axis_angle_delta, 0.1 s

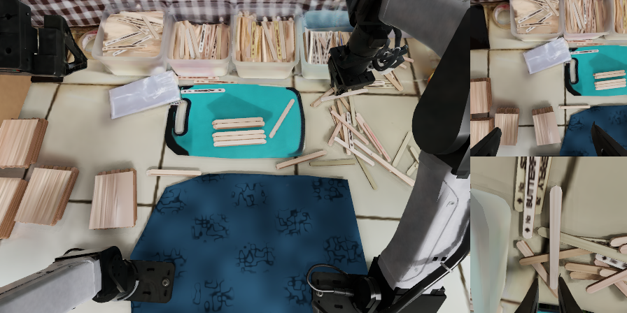R 445 -209 37, 5 -2 -100, -96 -28 -4, 18. L 276 271 299, 45 0 -89, -1 -100 0, 92. Camera 53 2 555, 36 4 -93, 6 -100 -2

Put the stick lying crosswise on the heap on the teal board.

right position: -0.4 0.1 -1.3; rotation: 0.18 0.98 0.00 2.1; gripper: 1.9
left position: 0.0 0.0 0.0
